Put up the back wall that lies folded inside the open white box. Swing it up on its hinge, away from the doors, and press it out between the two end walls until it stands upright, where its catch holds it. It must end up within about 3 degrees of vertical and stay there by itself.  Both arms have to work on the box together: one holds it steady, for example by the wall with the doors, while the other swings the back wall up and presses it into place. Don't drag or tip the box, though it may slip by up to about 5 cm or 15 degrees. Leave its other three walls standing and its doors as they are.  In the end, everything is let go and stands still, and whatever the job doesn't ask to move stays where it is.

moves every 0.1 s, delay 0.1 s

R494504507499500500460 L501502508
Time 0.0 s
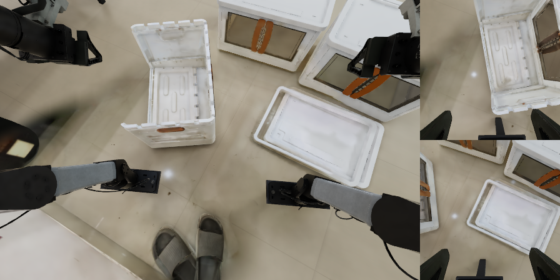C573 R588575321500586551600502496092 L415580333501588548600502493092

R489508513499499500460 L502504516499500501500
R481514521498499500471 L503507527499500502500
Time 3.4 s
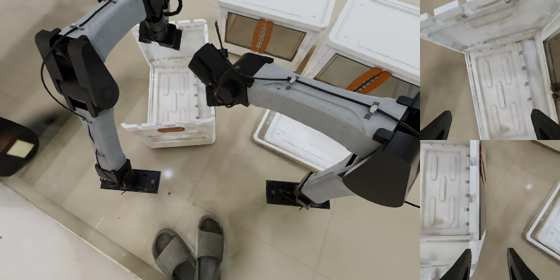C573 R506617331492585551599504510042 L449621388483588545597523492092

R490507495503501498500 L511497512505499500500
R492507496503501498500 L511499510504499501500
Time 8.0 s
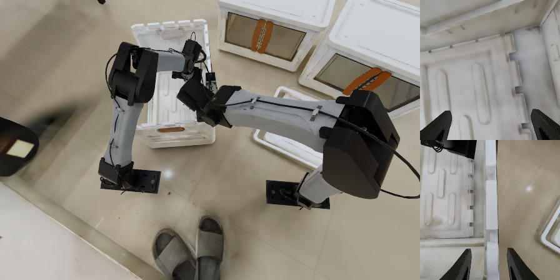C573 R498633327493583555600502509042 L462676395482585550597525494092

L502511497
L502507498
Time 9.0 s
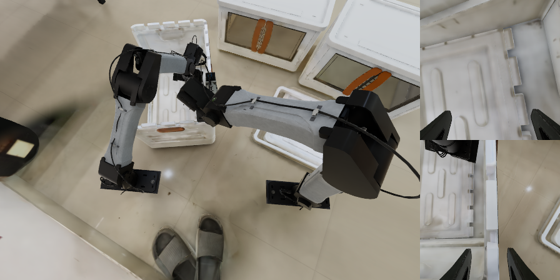C573 R498633327493583555600502509042 L463679395481585549597525494092

R502500500500499500486 L506527499
R502499500500499500466 L504535497
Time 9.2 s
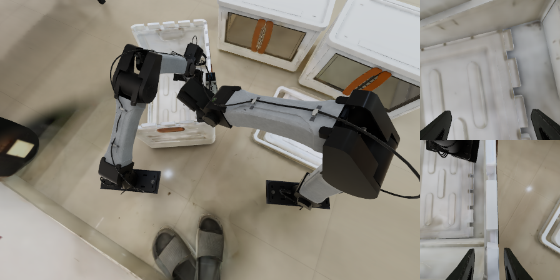C573 R498633327493583555600502509032 L463681395481584550597525494092

R501498500500499500471 L501536495
R499497501501499501491 L499527498
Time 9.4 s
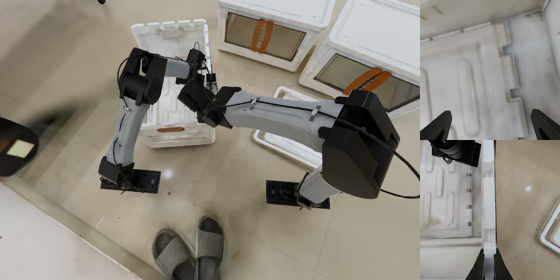C573 R499634327494584555600502509010 L464690394481585549597525493092

R499497500500499501490 L499519501
R499497500500499501490 L499512503
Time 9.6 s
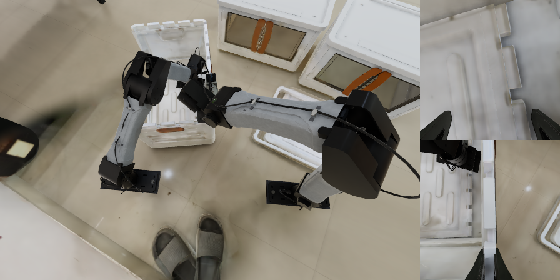C573 R499634327494584555600502509011 L464693394481585549597525493092

R499496500 L499508502
R500499499 L499507502
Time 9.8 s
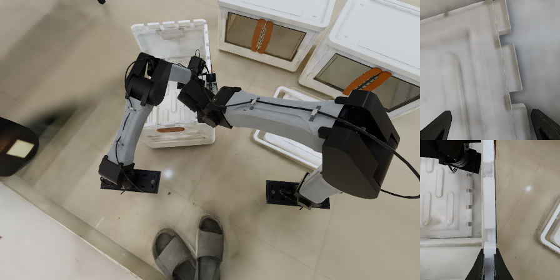C573 R499634327494584555600502509011 L464695394481585549597525494092

R501501498499499500490 L498508501
R502504497498499499490 L496511495498499500500
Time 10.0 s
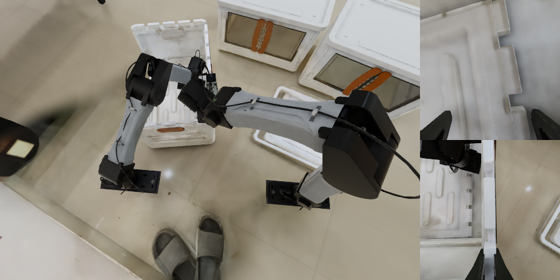C573 R499634327493583555600502509011 L465696395481585550597525494092

R504507496497499498490 L493514488495500501500
R505509495497499497490 L488514488494499503500
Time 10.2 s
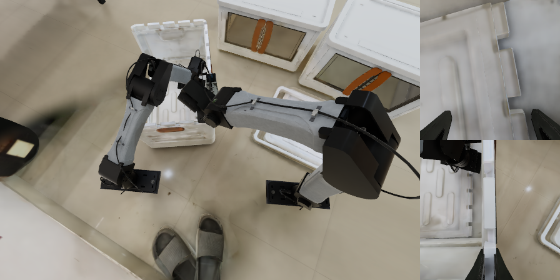C573 R499634327493583555600502509011 L465696395482584550597525494092

R506511494496499497490 L483513488494499505500
R506511494496499497490 L479513488495498506500
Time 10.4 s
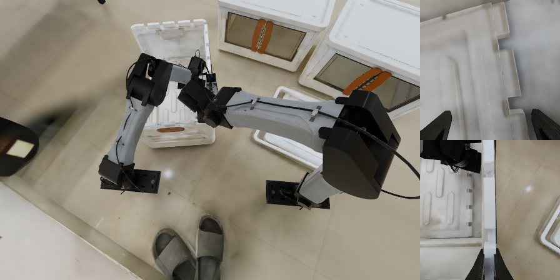C573 R499634327493583555600502509011 L465696395481584550597525494092

R506511494496499497490 L475512489495498508500
R506511494496499497490 L472512488495497510500
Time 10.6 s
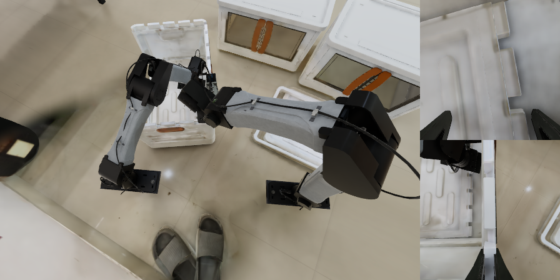C573 R499634327493583555600502509011 L465696395481584550597525494092

R506511494496499497490 L468512488495497511500
R506511494496499497490 L470512488495497510500
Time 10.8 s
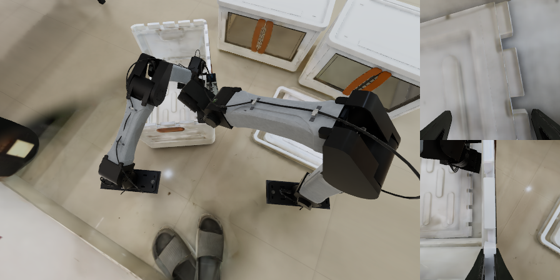C573 R499634327493583555600502509010 L464696395479584550596527495092

R506511494496499497490 L469513488494497510500
R506511494496499497490 L468513488494497510500
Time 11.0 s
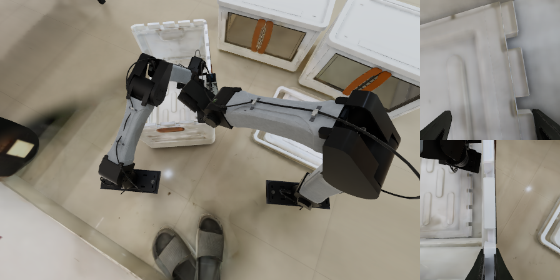C573 R499634327493583555600502509010 L463695395477583550596529496092

R506511494496499497490 L468513489494497510500
R506511494496499497490 L469512489494497509500
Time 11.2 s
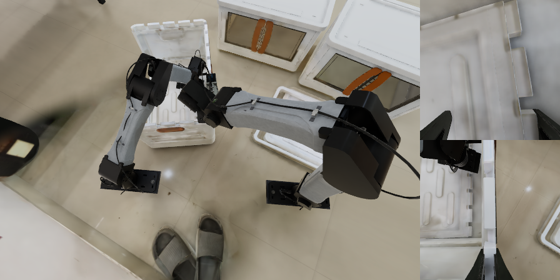C573 R499634327493583555600502509010 L462695395476583550595530497092

R506511494496499497490 L468511490495497509500
R506511494496499497490 L469509492495497509500
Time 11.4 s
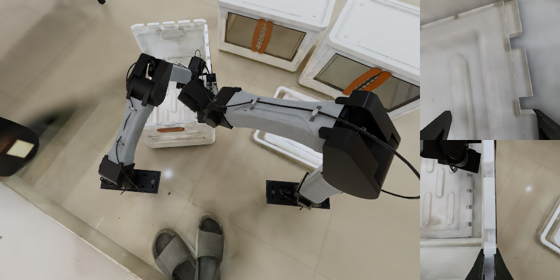C573 R499634327493583555600502509010 L462695395476583550595530497092

R506511494496499497490 L469507493496497509500
R506511494496499497490 L469507493496497509500
R506511494496499497490 L469507493496497509500
R506511494496499497490 L469508493496497509500
R506510494496499497490 L469507493496497509500
R506511494496499497490 L469507493496497509500
R506511494496499497490 L470507493496497508500
R506511494496499497490 L470507493496497508500
R505510495496499497490 L470507493496497508500
R505510495496499497490 L467504493496497508500
R505510495496499497490 L463501493496497508500
R505510495496499497490 L465497493497497508500
R506510495496499497490 L466493493497497508500
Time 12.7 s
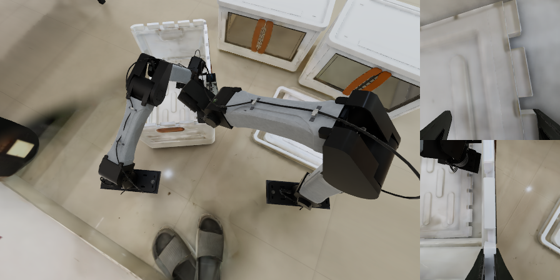C573 R498634327493583555599502510010 L461695395475583550595530496093

R506510495497500497490 L469483494497497508500
R507509496497501497490 L472473494497497508500
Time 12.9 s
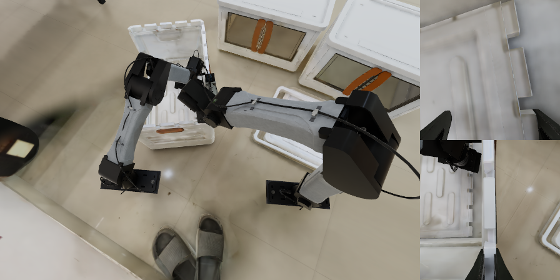C573 R498634327491584554599503512010 L459695394474583549595532497093

R508510496497502497490 L473459495497498509500
R510509498498504497490 L476445497498499509500
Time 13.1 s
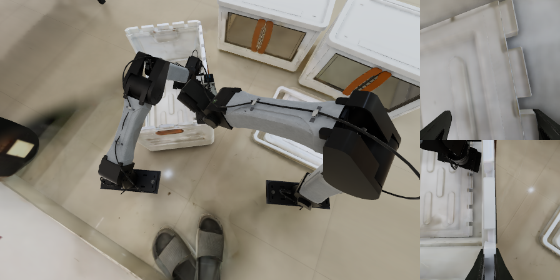C573 R497634326489584553599503515010 L456693392471584545594534497093

R512509500498505497490 L479433501500500511500
R513509501499506497490 L479425503501501514500
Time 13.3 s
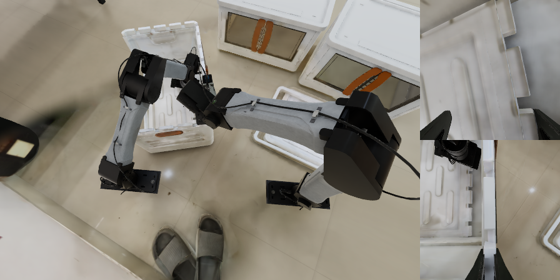C573 R497634325489584553599503516010 L455690392471585543594534496093

R513509501499506497490 L476415503501502521500
R513509503500506496490 L478426505503503521500
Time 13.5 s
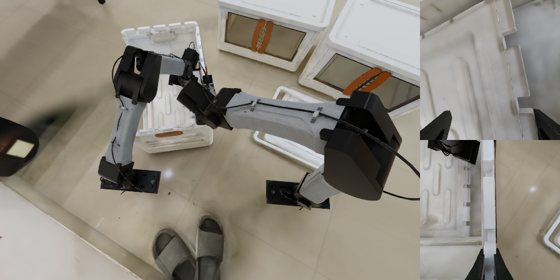C573 R497634325489585552599503516011 L454683391470587540594534495093

R513509503500506496490 L476426506504504526500
R512508503500506496490 L472428505503503527500
